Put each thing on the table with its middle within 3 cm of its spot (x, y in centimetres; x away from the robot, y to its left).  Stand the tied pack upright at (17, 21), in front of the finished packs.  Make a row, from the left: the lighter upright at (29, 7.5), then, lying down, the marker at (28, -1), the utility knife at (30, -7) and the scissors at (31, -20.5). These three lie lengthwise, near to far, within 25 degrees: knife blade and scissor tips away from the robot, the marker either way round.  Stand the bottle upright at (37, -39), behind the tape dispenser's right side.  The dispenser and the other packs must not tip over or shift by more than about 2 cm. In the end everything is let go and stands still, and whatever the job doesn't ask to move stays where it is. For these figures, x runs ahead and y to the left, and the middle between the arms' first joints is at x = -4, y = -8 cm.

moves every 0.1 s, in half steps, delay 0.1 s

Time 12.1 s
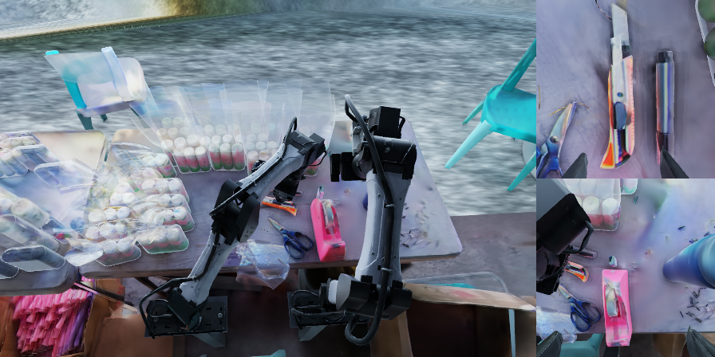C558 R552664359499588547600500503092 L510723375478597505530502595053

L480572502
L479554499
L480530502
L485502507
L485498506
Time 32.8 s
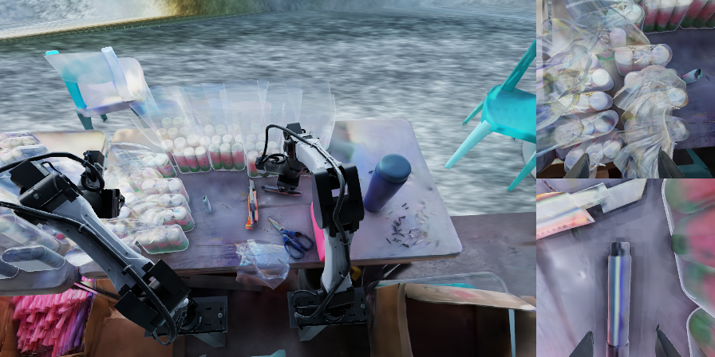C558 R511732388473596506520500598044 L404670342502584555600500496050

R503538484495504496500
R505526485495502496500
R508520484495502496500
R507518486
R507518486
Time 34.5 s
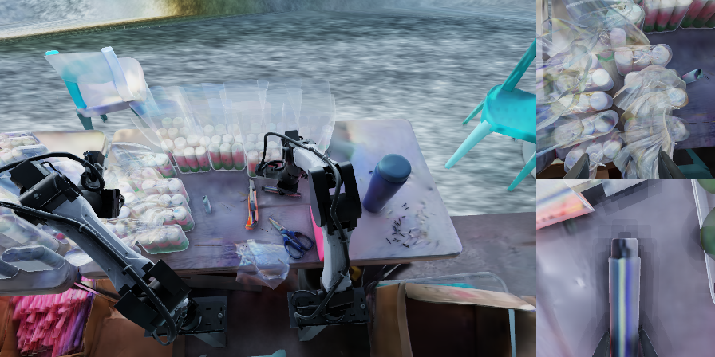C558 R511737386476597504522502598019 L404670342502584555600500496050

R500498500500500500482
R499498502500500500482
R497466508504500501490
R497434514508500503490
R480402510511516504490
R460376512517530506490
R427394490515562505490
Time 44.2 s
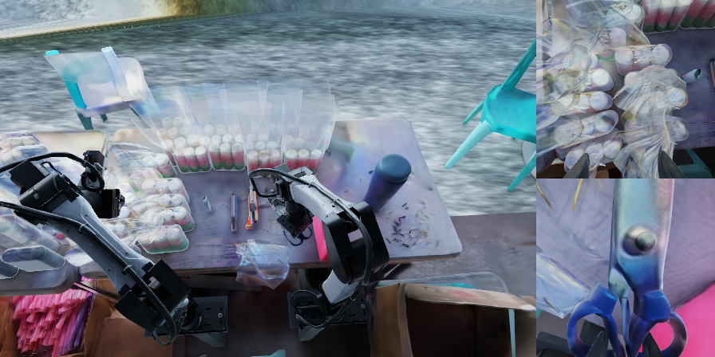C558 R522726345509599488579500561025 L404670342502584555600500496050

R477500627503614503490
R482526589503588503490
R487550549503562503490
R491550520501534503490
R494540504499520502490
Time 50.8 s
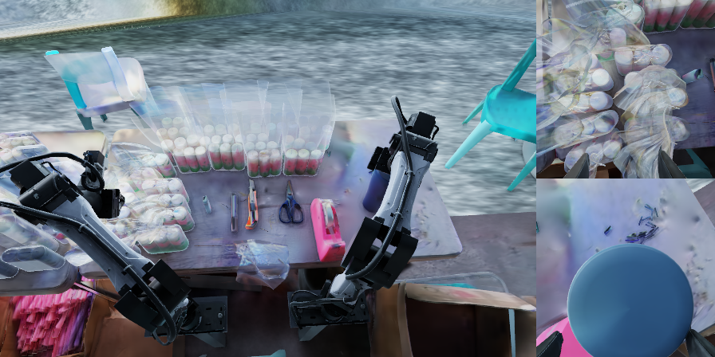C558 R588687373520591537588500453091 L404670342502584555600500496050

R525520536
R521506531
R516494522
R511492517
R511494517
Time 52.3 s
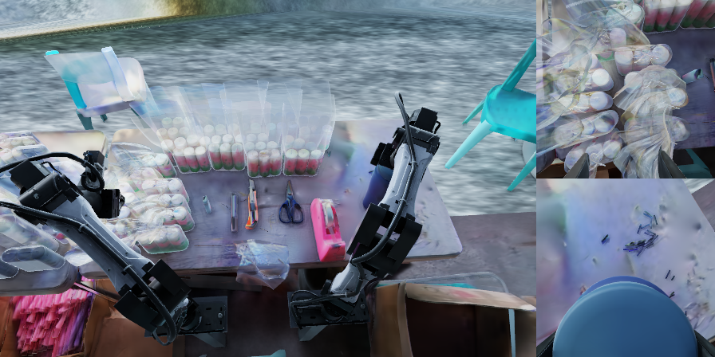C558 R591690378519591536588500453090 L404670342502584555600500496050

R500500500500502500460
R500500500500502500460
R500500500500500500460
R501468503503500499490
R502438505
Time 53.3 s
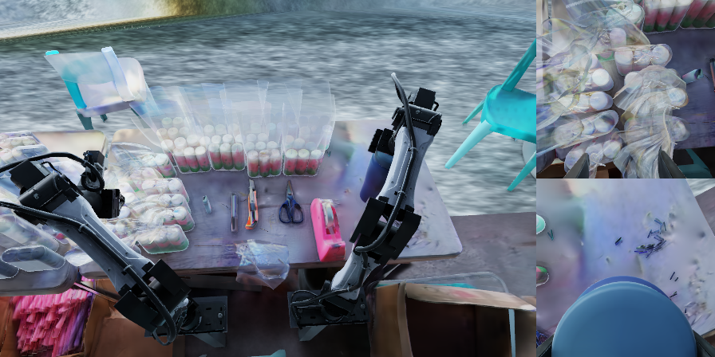C558 R585680384515593535592499461089 L404670342502584555600500496050

R379494585504464501490
R421506551506478500490
R459514522511488498490
R485512499511496498490
R496506480508500496490
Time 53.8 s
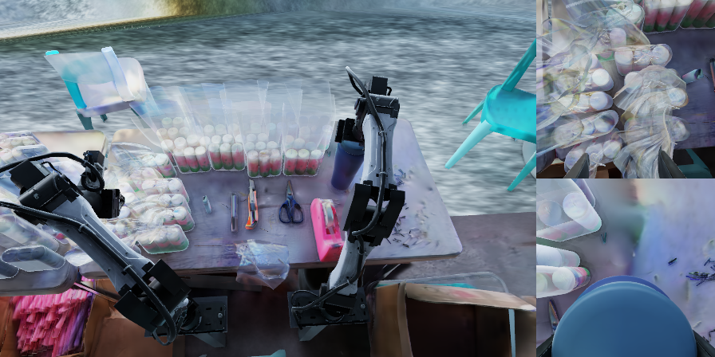C558 R566688400506593536598501481089 L404670342502584555600500496050

R497488478508500496490
R498496482505500498490
R499496485
R498496487
R498496487
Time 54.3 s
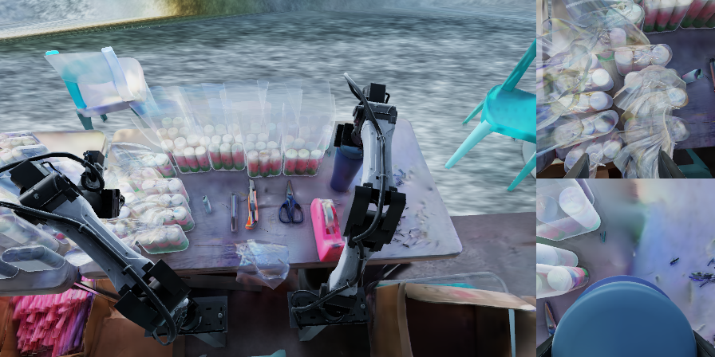C558 R565690398506592539598501481089 L404670342502584555600500496050

R498496487
R498496487
R498496487
R500496489
R499496491
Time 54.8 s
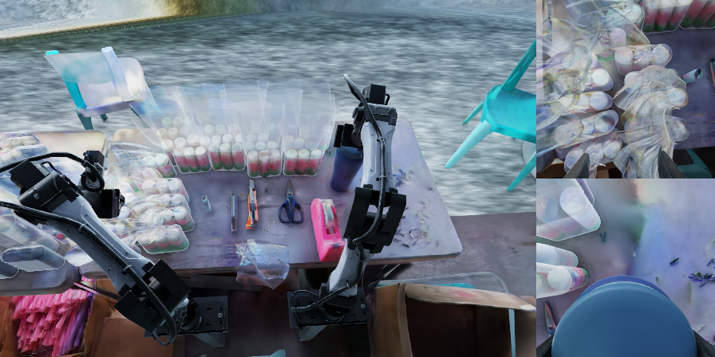C558 R565690398507592540598501481089 L404670342502584555600500496050

R501496492
R500496494
R499496496
R501496496
R501496496
R501496498
R501496498
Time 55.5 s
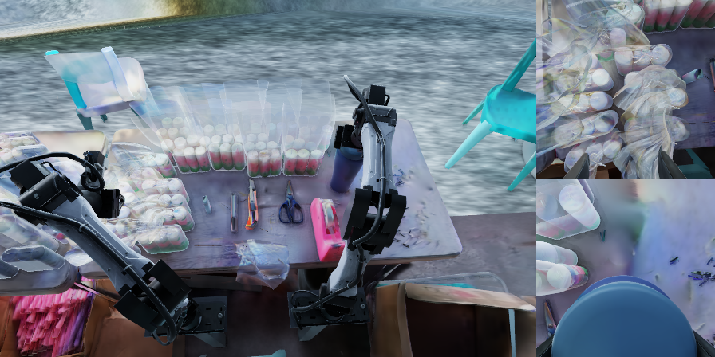C558 R565690397507592539598501480089 L404670342502584555600500496050

R500496500
R500496500
R500496500
R499496502
R499496502
R499496502
R499496502503500499514
R499496502
hold
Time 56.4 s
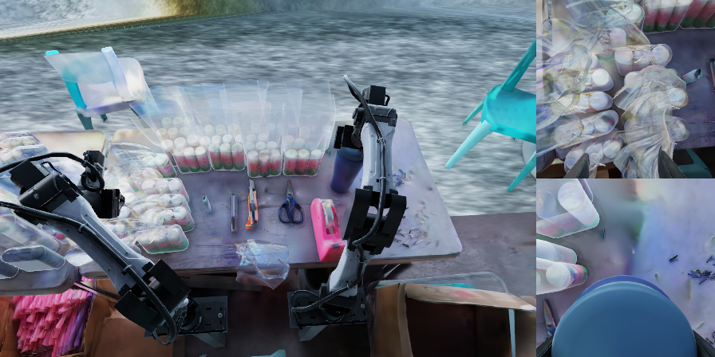C558 R565689397507592540598501480091 L404670342502584555600500496050

R501504503
R502516505
R501518504
R496508486493500502500
R493498470490500503500
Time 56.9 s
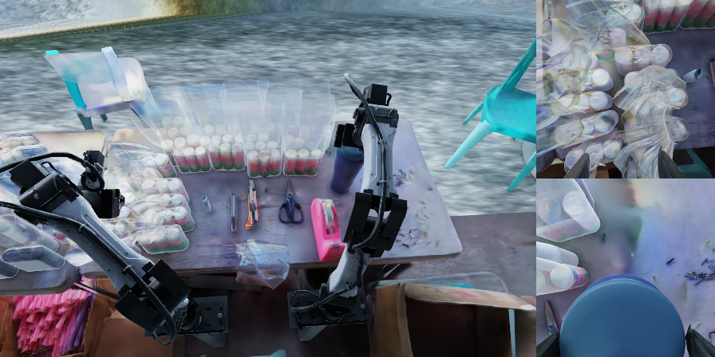C558 R565687397508591542598500480091 L404670342502584555600500496050

R489466445493500502500
R486432430500500500500
R485400427509500499500
R484386431513500498500
R487406451511500498500
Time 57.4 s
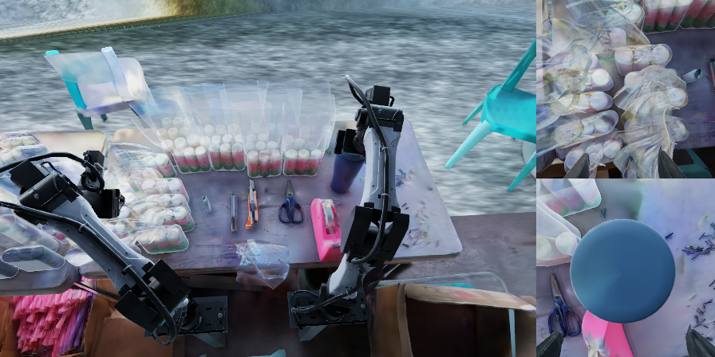C558 R563679384507593536598500480092 L404670342502584555600500496050

R491430465509500499500
R496464482
R498482493
R499488497
R499488497
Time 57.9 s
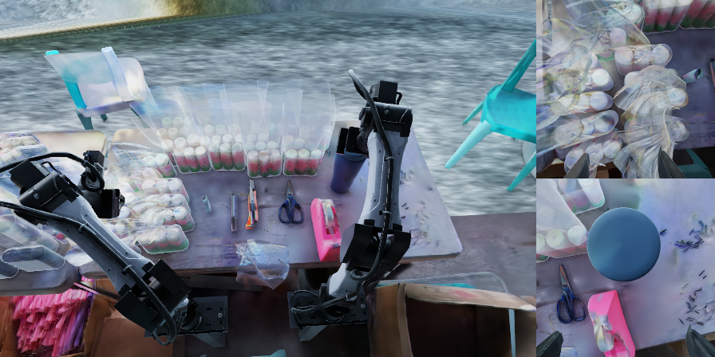C558 R562670378508592539598500480092 L404670342502584555600500496050

R499488497
R499488497
R498488499
R498490499
R498490499
R498492499
R498494499
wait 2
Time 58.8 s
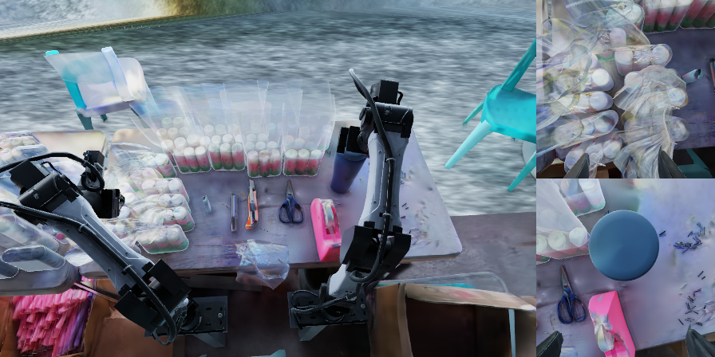C558 R562669378508591540598500480092 L404670342502584555600500496050

hold
hold
hold
hold
hold
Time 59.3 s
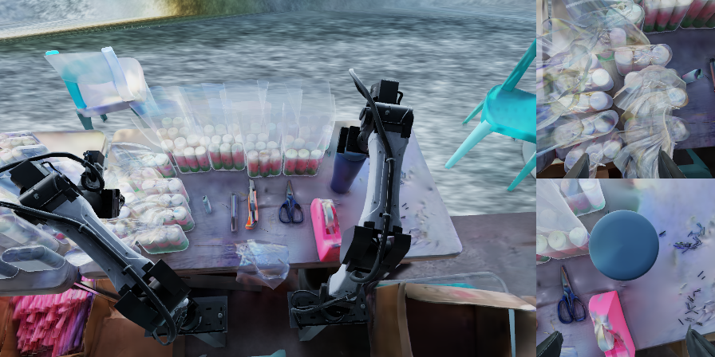C558 R562669378508591540598500480092 L404670342502584555600500496050

hold
hold
hold
hold
hold
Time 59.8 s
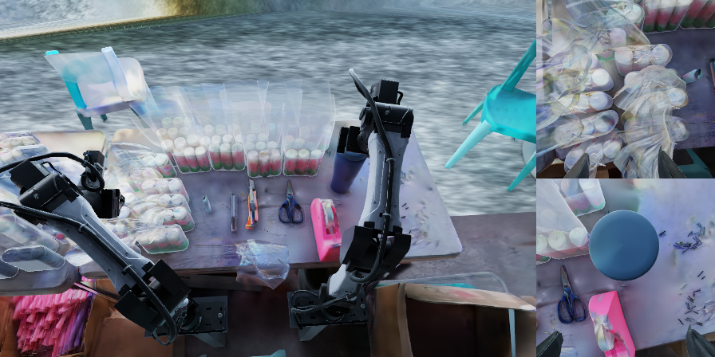C558 R562669378508591540598500480092 L404670342502584555600500496050

hold
hold
hold
hold
hold
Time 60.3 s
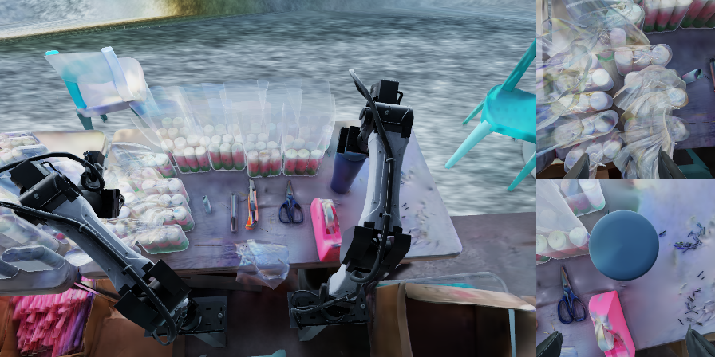C558 R562669378508591540598500480092 L404670342502584555600500496050

done
